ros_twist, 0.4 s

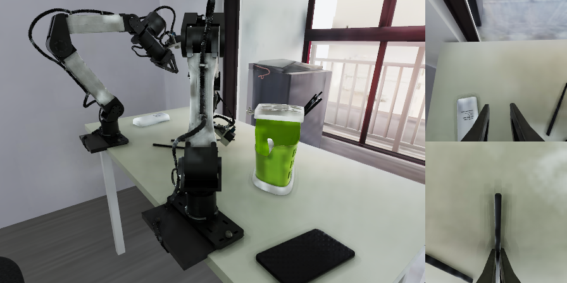R 204 9 14, -14 16 -98, -78 -62 1, 5. L 288 309 242, 69 0 -72, -1 -100 -1, 25. Camera -265 -705 362, 56 75 -36, 80 -60 0

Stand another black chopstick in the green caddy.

right_twist: {linear: {x: 0.068, y: 0.069, z: 0.104}, angular: {x: 0.09, y: -0.14, z: 0.00}}
right_gripper: {position: 0.000}
left_twist: {linear: {x: 0.000, y: 0.000, z: 0.000}, angular: {x: 0.00, y: 0.00, z: 0.00}}
left_gripper: {position: 0.026}
